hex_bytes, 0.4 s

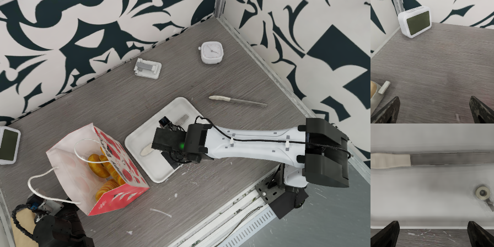R -16 686 141, -16 97 19, 75 0 66, 89. L -417 688 -7, -63 43 65, 71 -3 71, 92. Camera 756, 0 95 32, 100 0 0

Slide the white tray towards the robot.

78781990C80980F803060800800800800800800000
